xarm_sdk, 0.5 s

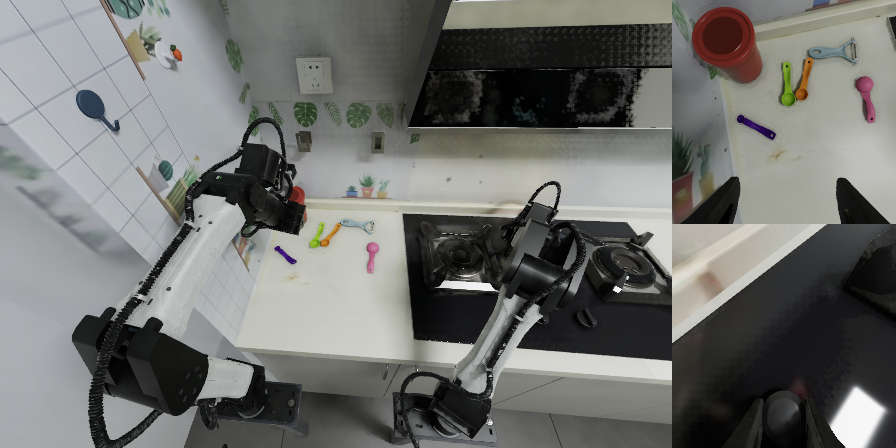R 485 -548 17, 50 -57 -66, -75 -66 0, 30. L 339 155 242, 52 -12 -85, -22 -98 0, 67. Camera -84 -16 718, 65 9 -75, 8 -100 -4
right.set_servo_cartesian([484.8, -548.2, 17.0, -180.0, -49.0, -48.6])
right.set_gripper_position(271)
left.set_servo_cartesian([338.6, 155.4, 241.6, -179.9, -32.2, -12.9])
left.set_gripper_position(607)

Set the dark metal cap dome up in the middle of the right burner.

right.set_servo_cartesian([424.3, -545.6, 143.7, -179.8, -49.2, -49.1])
right.set_gripper_position(0)
left.set_servo_cartesian([338.6, 155.4, 241.5, -180.0, -32.2, -12.9])
left.set_gripper_position(608)
